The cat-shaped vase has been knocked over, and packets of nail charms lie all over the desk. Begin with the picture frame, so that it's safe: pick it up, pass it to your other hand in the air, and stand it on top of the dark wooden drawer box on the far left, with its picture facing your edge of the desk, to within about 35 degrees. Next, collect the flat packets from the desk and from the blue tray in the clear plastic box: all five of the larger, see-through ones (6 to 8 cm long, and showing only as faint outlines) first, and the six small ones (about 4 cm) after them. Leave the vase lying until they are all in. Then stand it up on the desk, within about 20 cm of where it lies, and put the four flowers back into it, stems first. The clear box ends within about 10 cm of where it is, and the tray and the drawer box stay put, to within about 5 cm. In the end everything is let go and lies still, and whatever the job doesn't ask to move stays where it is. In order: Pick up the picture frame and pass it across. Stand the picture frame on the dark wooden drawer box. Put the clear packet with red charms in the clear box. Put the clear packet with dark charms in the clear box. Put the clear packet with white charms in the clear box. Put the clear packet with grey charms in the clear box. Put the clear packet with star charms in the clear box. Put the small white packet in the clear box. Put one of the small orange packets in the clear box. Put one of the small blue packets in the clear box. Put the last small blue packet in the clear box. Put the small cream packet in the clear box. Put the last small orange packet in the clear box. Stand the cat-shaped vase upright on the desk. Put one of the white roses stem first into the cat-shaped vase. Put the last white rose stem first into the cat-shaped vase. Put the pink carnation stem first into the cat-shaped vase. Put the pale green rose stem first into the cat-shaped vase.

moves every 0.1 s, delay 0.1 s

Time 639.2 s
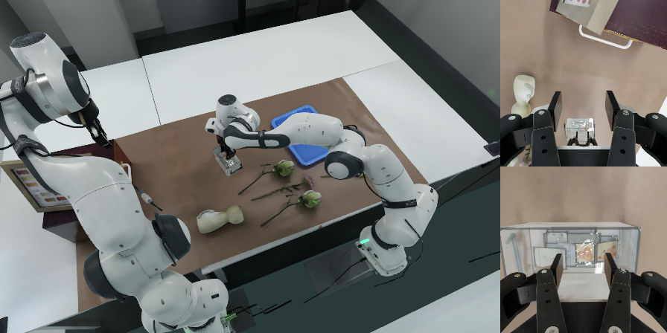C559 R468774431491599493445501583048e580693382 L384673378500600499445501584049e440649286

R499499498
R500484499
R501469500
R504454490500501500509
R508444478500502501509
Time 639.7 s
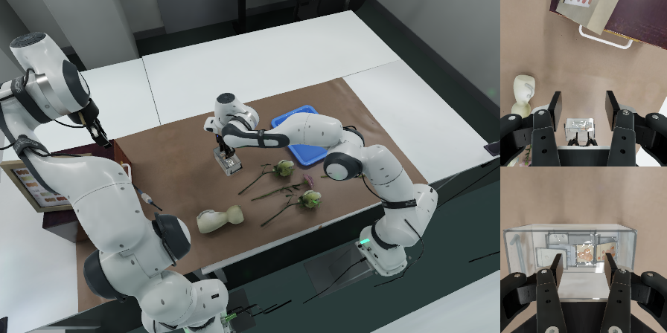C559 R467770431491599493445501583049e580693381 L384673378500600499445501584049e440649286

R516451451499505501527
R526460427499507500519
R536474409498509500528
R544484401498510500514
R551493401499511500511
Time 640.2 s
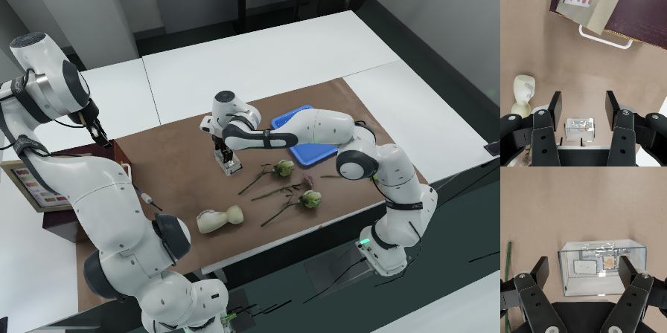C559 R466754413488599493450500586082e586679375 L384673378500600499445501584049e440649286

R556498404499511500500
R557502407499512500500
R556505410500512501500
R554507413500512501500
R553509415500512502500
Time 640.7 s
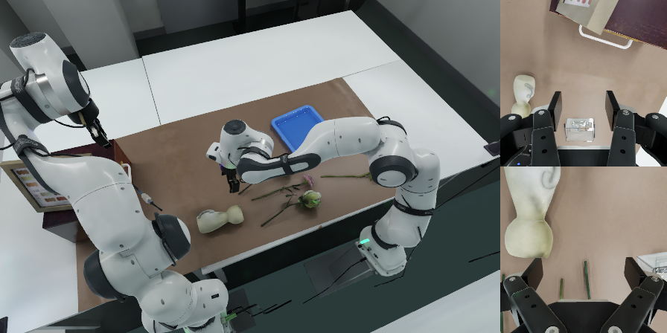C559 R476752377487599493459501591088e599660361 L384673378500600499445501584049e440649286

R548509431500511502500
R543509446500510502500
R535506472500508501500
R528504491500506501500
R522503502500504501500
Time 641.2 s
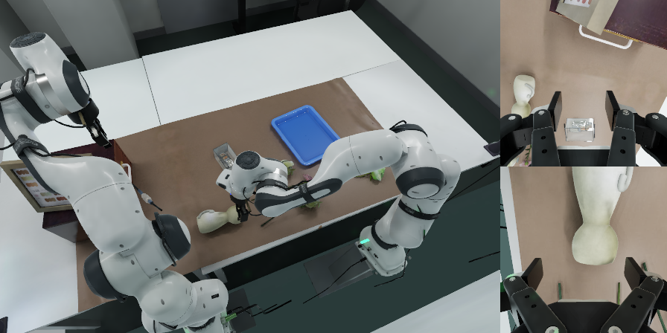C559 R485754352486599494467501594088e607653350 L384673378500600499445501584049e440649286

R518503505499504502500
R518503505499504502500
R518503505499504502500
R519503505
R519504503
